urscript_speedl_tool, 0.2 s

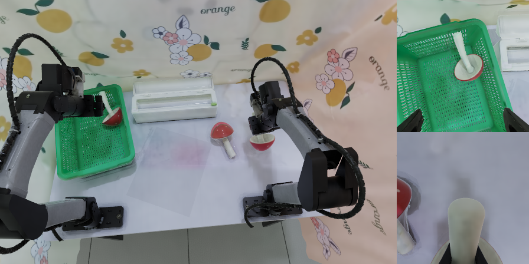R 220 781 415, -4 97 25, 97 -2 25, 18. L -364 652 427, -4 85 52, 100 1 6, 90. Camera 868, 0 89 46, 100 0 0

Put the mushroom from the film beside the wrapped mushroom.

speedl(in_tool([-0.010, 0.003, 0.030, -0.01, 0.01, 0.00]), a=5) # right
rq_move(255) # right
speedl(in_tool([0.000, 0.000, 0.000, 0.00, 0.00, 0.00]), a=5) # left
rq_move(7) # left
